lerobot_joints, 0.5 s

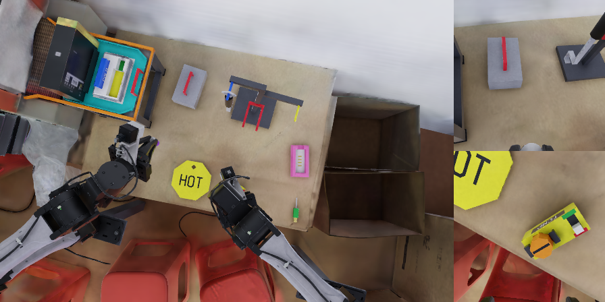R joints 61 117 108 -70 -3 29, 200 -13 139, 2 19 -98, 54 -83 -15, 46. L joints -38 65 60 -33 -16 -25, 304 229 256, 77 -23 -60, -17 -97 16, 15. Camera 290 26 1010, 6 2 -100, 28 -96 0
{"right_j1.pos": 61.2, "right_j2.pos": 116.8, "right_j3.pos": 107.6, "right_j4.pos": -70.0, "right_j5.pos": -3.2, "right_j6.pos": 28.8, "right_grip.pos": 50, "left_j1.pos": -37.8, "left_j2.pos": 65.0, "left_j3.pos": 60.3, "left_j4.pos": -33.4, "left_j5.pos": -16.0, "left_j6.pos": -24.6, "left_grip.pos": 16}

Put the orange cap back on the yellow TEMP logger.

{"right_j1.pos": 62.6, "right_j2.pos": 122.4, "right_j3.pos": 107.7, "right_j4.pos": -69.7, "right_j5.pos": 0.6, "right_j6.pos": 38.8, "right_grip.pos": 50, "left_j1.pos": -15.8, "left_j2.pos": 81.7, "left_j3.pos": 85.2, "left_j4.pos": -58.4, "left_j5.pos": 3.6, "left_j6.pos": 5.0, "left_grip.pos": 0}
